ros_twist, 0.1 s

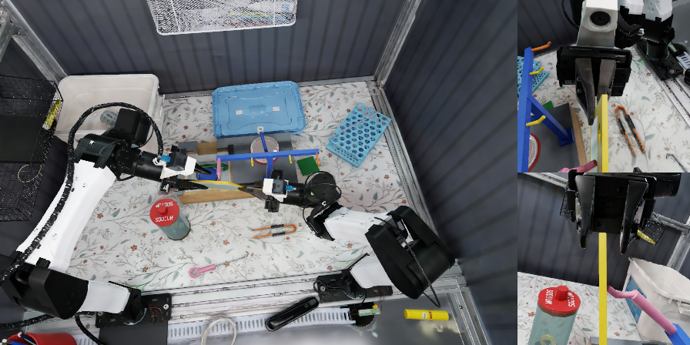R 227 -27 244, 18 97 16, 92 -22 31, 5. L 230 59 299, -17 -89 -42, -94 27 -19, 30. Camera -91 -49 923, 46 -3 -89, -10 -99 -2

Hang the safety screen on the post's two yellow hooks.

right_twist: {linear: {x: 0.000, y: 0.000, z: 0.000}, angular: {x: 0.00, y: 0.00, z: 0.00}}
right_gripper: {position: 0.000}
left_twist: {linear: {x: -0.003, y: -0.012, z: -0.011}, angular: {x: -0.02, y: 0.01, z: -0.03}}
left_gripper: {position: 0.030}
